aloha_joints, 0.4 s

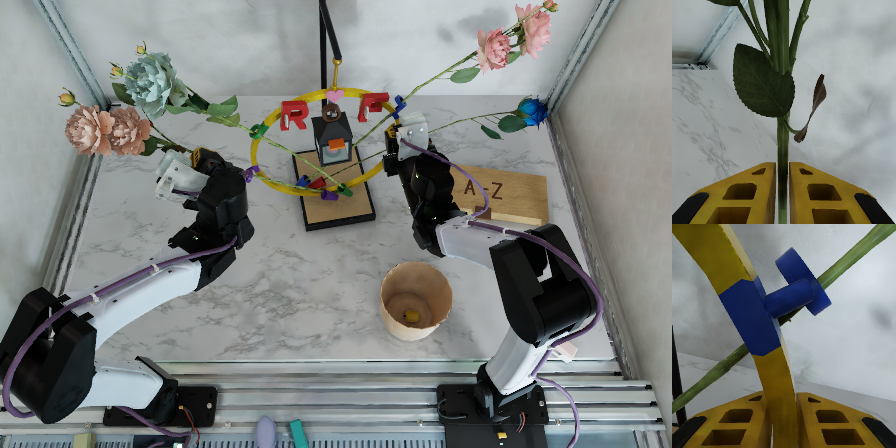R joints 25 99 49 49 12 -7, 477 -141 225, 98 19 -1, 19 -97 13, 10. L joints -33 78 45 25 -62 -50, 376 228 265, 88 47 -8, 39 -62 68, 5. Camera -158 -9 950, 50 -1 -87, -1 -100 1
[-0.577, 1.357, 0.780, 0.437, -1.088, -0.869, 0.05, 0.430, 1.721, 0.861, 0.848, 0.211, -0.126, 0.11]

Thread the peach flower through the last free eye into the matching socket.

[-0.577, 1.362, 0.778, 0.427, -1.093, -0.866, 0.00, 0.430, 1.721, 0.861, 0.848, 0.211, -0.126, 0.00]
